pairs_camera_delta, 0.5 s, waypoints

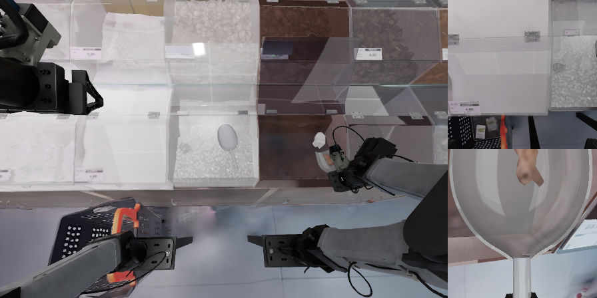R 418 115 608, 37 29 88, 91 -30 -28, 12. L -282 -91 322, -3 -5 100, 100 2 3, 92. Camera 671, 2 -43 -90

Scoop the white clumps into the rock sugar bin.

R: position x=-3 y=-31 z=+24 rotation rx=+1.1 ry=-2.7 rz=+2.2 grip=-12 | L: position x=+0 y=+0 z=+0 rotation rx=+0.1 ry=+0.0 rz=-0.1
